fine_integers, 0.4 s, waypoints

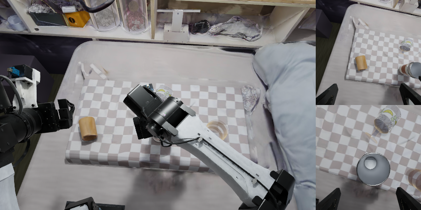R 289 47 202, 34 8 -94, 32 -95 4, 87. L 253 309 347, 63 1 -78, 14 -99 9, 94. Camera 52 27 816, 44 3 -90, 6 -100 0
28890,4667,20165,-30270,-5133,-5595,8688,25261,30883,34733,29127,2529,10286,9358

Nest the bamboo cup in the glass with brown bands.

28228,16620,16768,-29172,-4438,-8287,8648,22632,38498,37079,29177,6353,10603,9460
